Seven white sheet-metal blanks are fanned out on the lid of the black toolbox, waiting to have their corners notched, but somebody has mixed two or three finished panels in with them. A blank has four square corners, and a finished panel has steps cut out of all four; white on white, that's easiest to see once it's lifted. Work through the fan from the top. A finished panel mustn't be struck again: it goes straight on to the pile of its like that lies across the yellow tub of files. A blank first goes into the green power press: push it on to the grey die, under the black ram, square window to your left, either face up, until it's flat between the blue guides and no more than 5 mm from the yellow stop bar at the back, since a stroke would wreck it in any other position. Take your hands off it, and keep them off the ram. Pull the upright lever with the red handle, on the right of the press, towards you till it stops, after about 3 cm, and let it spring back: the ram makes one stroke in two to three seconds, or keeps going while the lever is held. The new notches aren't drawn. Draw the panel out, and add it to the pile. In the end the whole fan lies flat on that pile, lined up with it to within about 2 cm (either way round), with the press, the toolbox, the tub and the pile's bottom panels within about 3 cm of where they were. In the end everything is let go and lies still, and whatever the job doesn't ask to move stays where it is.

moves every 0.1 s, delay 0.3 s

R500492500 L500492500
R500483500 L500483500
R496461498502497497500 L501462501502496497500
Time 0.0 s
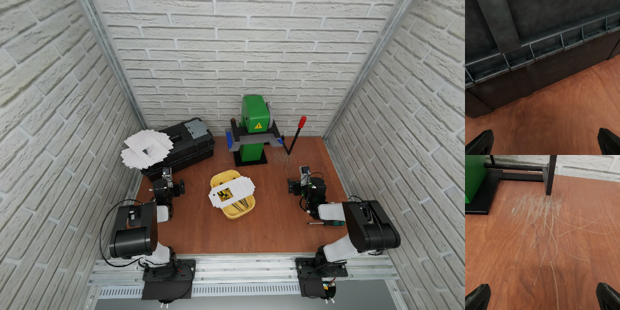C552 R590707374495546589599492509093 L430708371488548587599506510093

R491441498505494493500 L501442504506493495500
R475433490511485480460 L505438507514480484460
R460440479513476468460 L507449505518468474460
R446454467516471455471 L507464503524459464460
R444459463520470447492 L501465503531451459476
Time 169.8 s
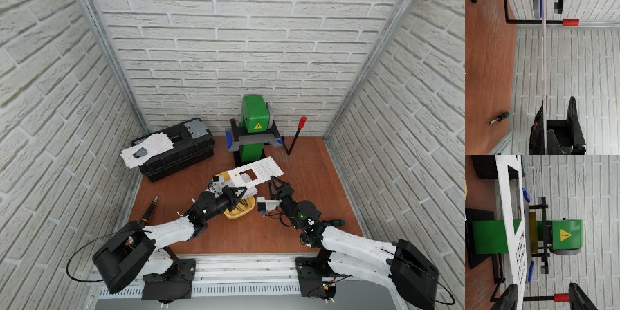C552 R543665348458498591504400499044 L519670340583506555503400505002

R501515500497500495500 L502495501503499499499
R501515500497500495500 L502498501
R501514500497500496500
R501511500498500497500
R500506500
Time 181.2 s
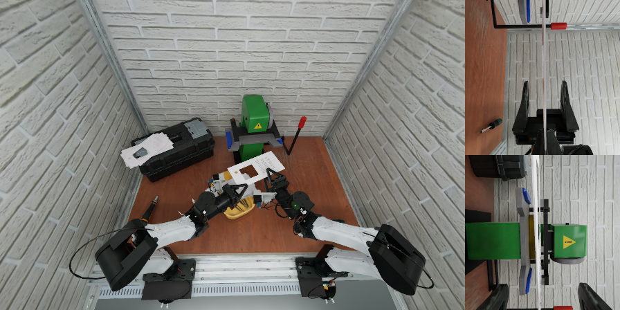C552 R540666356456499590500400499061 L520667341582500557500400500002

R500501500499500499460
R500502500499500499477
R500502500499500499490
hold
hold
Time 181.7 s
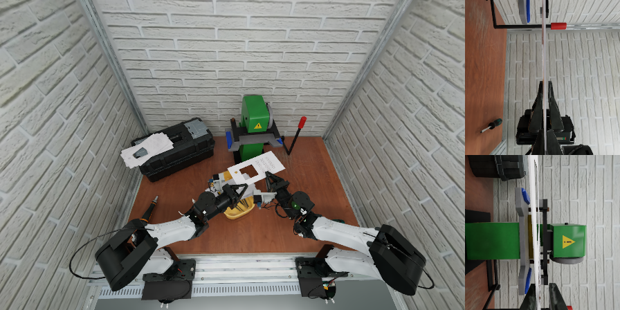C552 R540666356456499590500400499006 L520667341582500557500400500002

hold
hold
hold
hold
hold
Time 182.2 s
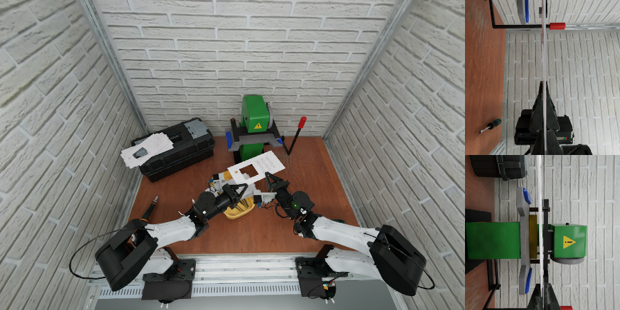C552 R540666356456499590500400499002 L520667341582499557499400500002

L500501500500500501515
L500501500500500501515
L498499499500500501540
R500496500 L497498498499500501535
R500495500 L490495493499500501520
R500495500 L484494488
R503498502502505502499 L471499486499500503500
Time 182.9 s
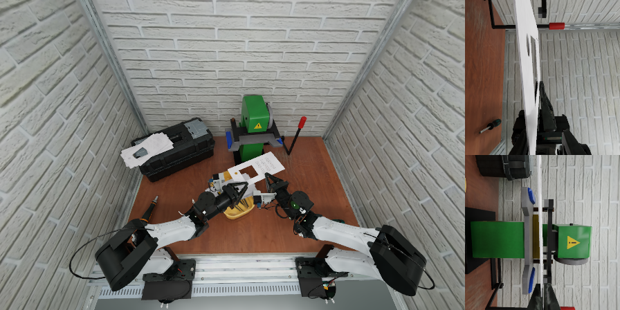C552 R540668356456502590498400501002 L520666341582499557499400499038

R505502504502510502499 L461507487498499504500
R514515515501523501499 L449516507500495507500
R519526524499533501499 L445523523501493509500
R519523536500530501499 L442531540502491512471
R517507544503524503499 L443534544503492512471
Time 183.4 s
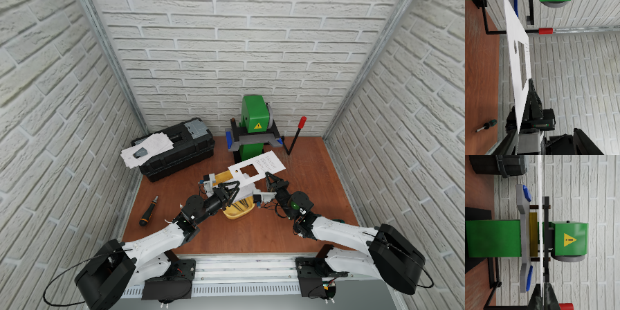C552 R541667357460500592500400500002 L509661338580494560497400495049

R512491543506515506499 L441528539506493511484
R508487540506509506499 L438519531509495511500
R504493525504504504499 L433509521511495510500
R500499514 L430506516512496511500
R499503505 L429505512511496511500
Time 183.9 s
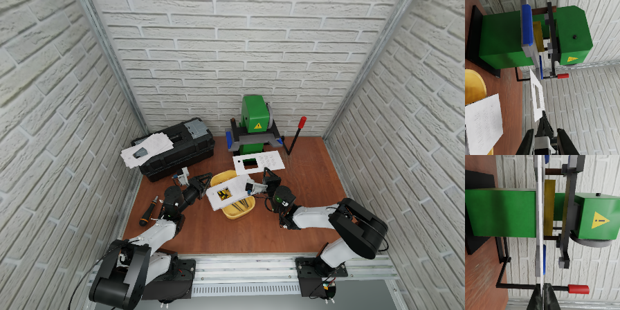C552 R544676371486502599498400502002 L480672358564503577511401495021

R498503503 L429504511510496512500
R499502502 L430500502511497513500
R499503502 L430498494510496513500
R499503503 L430500484508496513500
R499503502 L431501481507496512500
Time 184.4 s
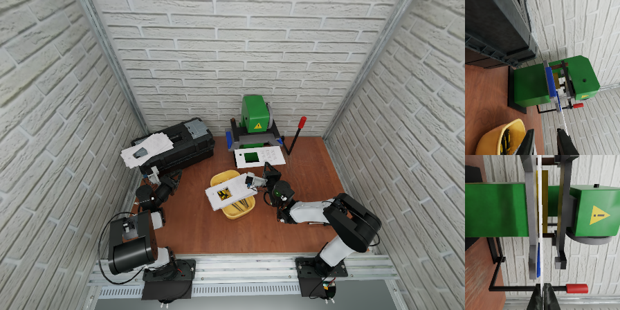C552 R545675375489500599500400500002 L445678366548503587524403490020

R499502502 L437502485505497511500
L444504490504498510500
L465502501503501508500
L481501509502502505500
L495501510500503502500
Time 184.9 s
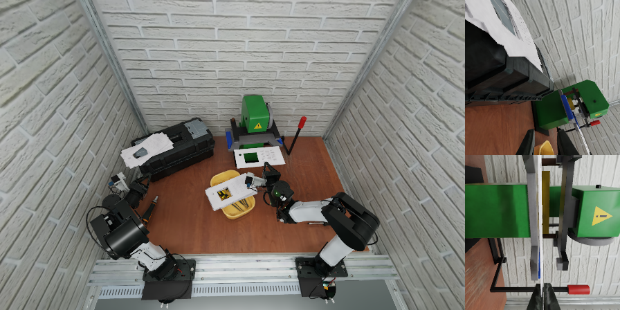C552 R544675376489500599500400500002 L412679361534501594539409487020

L500501507499503500500
L502503504499503499500
L502504503498502498500
L502504503498502498500
L501503503498502498500
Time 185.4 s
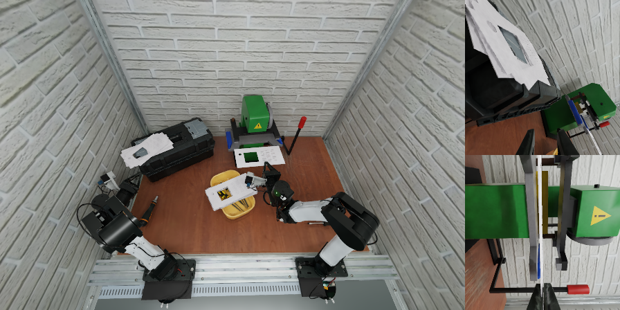C552 R544675376489499599501400499002 L404679362533500595546413484020

L501503502498502498500
L500504502498501498500
L501504501
L500503500
hold
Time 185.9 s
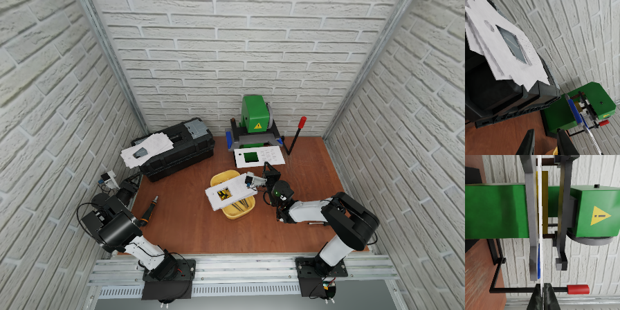C552 R544675376489499599501400499002 L404679363534500594545412484020

hold
hold
hold
R500502505 L499499502499500496500
R499503511499500499499 L499499505498500493500
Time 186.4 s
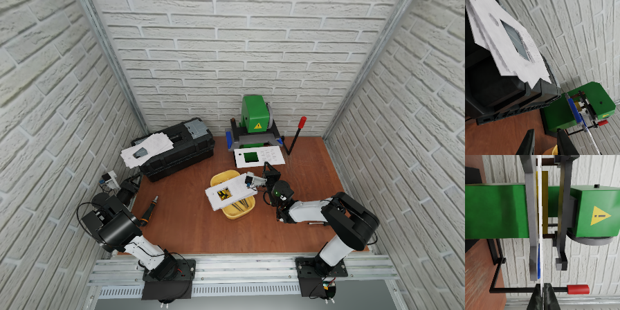C552 R544675376489499599501400499002 L405680363535501594544411485020

R498503524 L500499511495500484500
R496502534 L501498516492500478500
R494505541 L500497520490499472500
R493509543498498498499 L497497522489498469500
R492511541497497498499 L495499522489497470500
R492512540497497498499 L495501522489497473500
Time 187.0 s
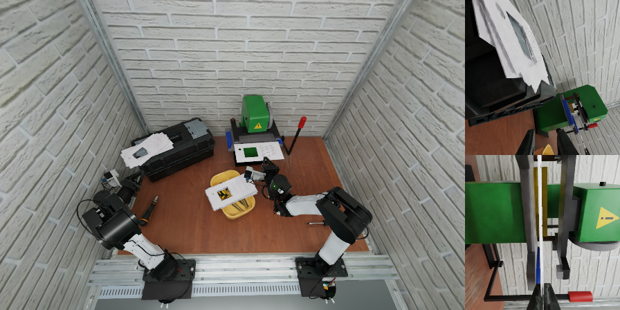C552 R544674385490498600501400498002 L406680366537501593532406488020

R492509535498497498499 L495500520492497481500
R492508531498498498499 L495499520495497487500
R493507524498498498499 L496500517497496493500
R494506519 L496501515498496495500
R496506512 L496501510499496497500
